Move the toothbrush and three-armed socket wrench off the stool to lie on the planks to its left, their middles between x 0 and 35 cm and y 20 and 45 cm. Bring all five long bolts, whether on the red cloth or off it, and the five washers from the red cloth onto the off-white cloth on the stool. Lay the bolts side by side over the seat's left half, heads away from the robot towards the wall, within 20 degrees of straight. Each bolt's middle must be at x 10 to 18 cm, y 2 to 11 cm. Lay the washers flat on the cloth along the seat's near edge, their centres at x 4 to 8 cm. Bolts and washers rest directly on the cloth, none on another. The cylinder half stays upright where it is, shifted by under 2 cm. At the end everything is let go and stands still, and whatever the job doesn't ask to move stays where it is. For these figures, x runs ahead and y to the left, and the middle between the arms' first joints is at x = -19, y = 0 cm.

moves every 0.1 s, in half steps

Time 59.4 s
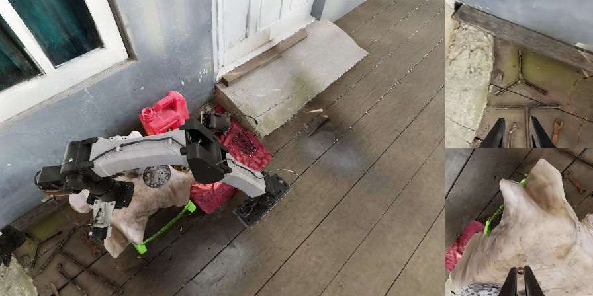C558 R429663306497600500400497508010 L328705286457588521547501588029

R487530502501494490500
R494526503501494490500
R497524503500494492500
R497524503501494493500
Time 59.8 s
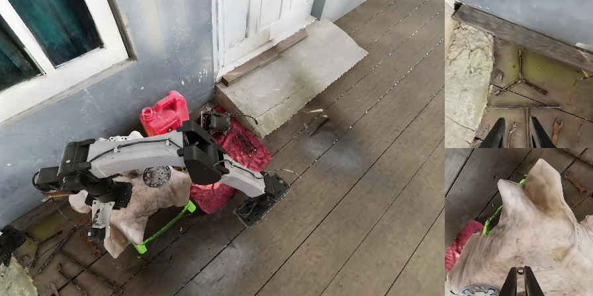C558 R428664305498600500400498508010 L328705286457588521547501588029

R497524503501496493500
R497524503501496493500
R496524504501496493500
R496524504501496493500
R496524504501496493500
R497524503501496493500
R497524503501496493500
R496522501501496493500
R497522503501496493500
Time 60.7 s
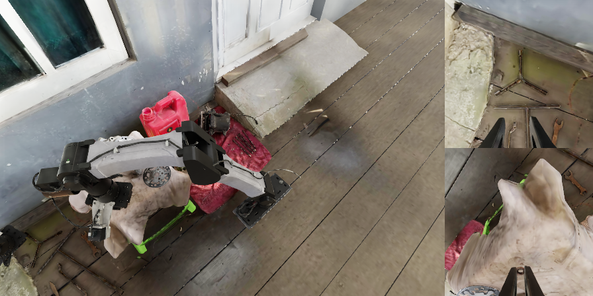C558 R428664305498600500400498507010 L328705286457588521547501588029

R497520503501496493500
R497518503500496494500
R497518503500496494500
R496516501500496494500
